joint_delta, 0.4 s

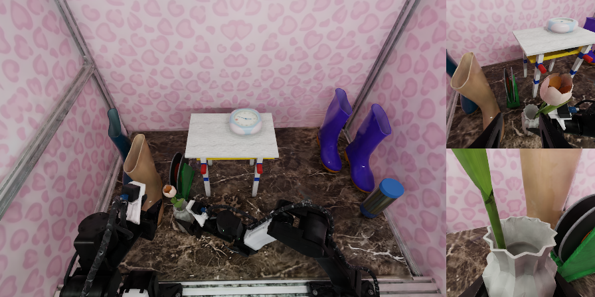R joints 66 127 57 67 1 -1, 235 206 116, 43 90 -5, 90 -43 0, 60. L joints -2 21 52 -50 15 6, 175 254 324, 90 -29 -32, -31 -95 -2, 43. Camera -119 55 892, 64 1 -77, -1 -100 -2

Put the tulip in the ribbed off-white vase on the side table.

R501441505427501499488 L931576572334862737501
